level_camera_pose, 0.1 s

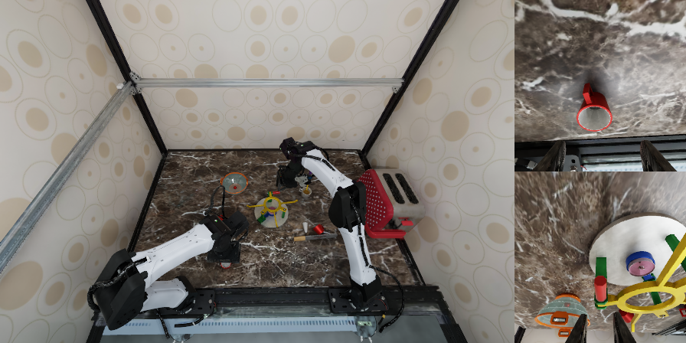R 107 768 539, -35 94 -3, 11 1 -99, 24. L -102 806 246, 3 100 -2, 100 -3 -3, 63. Camera 885, 1 77 63, 100 -1 0
R527692385465594497511501401024 L475701311503600498600497497063

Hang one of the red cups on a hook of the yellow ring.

L472702311500600500600500497064
